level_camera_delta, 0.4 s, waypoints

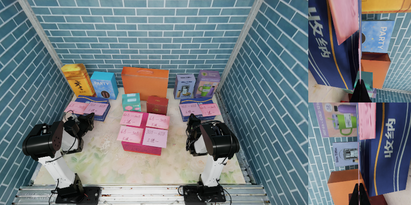R 246 767 535, 11 15 98, -1 99 -15, 1. L -377 771 541, 22 16 96, 2 -99 16, 1. Camera 874, 1 77 64, 100 -1 0

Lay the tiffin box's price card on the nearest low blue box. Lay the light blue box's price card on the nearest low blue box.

R500497500502500500499 L501494500503501500499
